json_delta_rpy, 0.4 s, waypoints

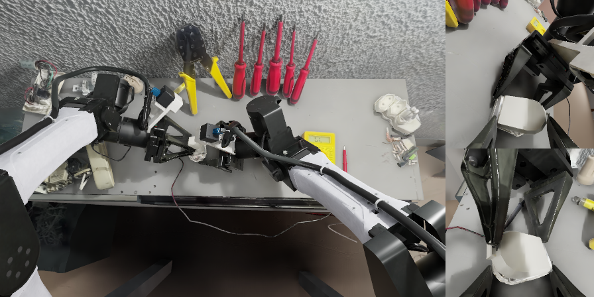R 401 108 13, 1 88 -47, 100 -1 -1, 62. L 404 146 44, -2 -90 -43, -73 -28 62, 53. Camera 259 38 622, 23 5 -97, 7 -100 -3

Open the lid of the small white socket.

{"right": {"position": {"x": 0.2, "y": 0.0, "z": 0.1}, "grip": 0.55}, "left": {"position": {"x": 0.3, "y": 0.2, "z": 0.1}, "rotation": {"roll": -0.5, "pitch": 0.6, "yaw": 0.1}, "grip": 0.51}}
